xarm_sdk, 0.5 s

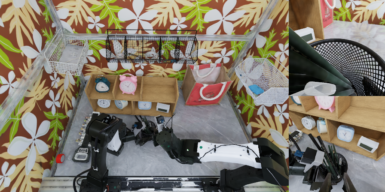R 238 31 181, 83 36 -43, 39 -92 -2, 20. L 282 66 47, 34 -92 -19, -94 -35 1, 83. Camera -124 97 872, 64 -1 -77, 0 -100 1
right.set_servo_cartesian([237.6, 30.9, 180.5, -177.2, -64.4, 20.5])
right.set_gripper_position(182)
left.set_servo_cartesian([281.7, 65.7, 46.5, 176.4, -79.0, -66.0])
left.set_gripper_position(753)

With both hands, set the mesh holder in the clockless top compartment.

right.set_servo_cartesian([250.3, 4.7, 149.1, -181.5, -57.7, 1.1])
right.set_gripper_position(183)
left.set_servo_cartesian([281.8, 65.7, 46.5, 176.1, -78.9, -65.7])
left.set_gripper_position(703)
